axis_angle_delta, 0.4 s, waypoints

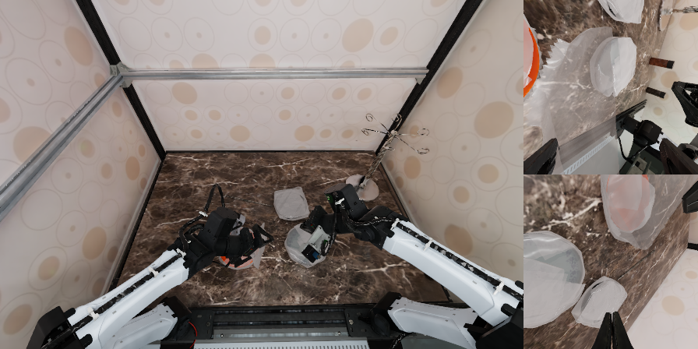R 241 -80 173, 31 55 -77, 39 67 63, 0. L 185 58 148, 20 -75 -63, 22 -60 77, 96. Camera -58 62 795, 64 -1 -77, -1 -100 1

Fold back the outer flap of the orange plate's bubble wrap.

right position: 0.0 0.0 0.0; rotation: -0.47 -0.27 0.84 0.7
left position: 0.9 -7.5 -3.5; rotation: -0.18 -0.40 0.90 6.9; gripper: 9.6
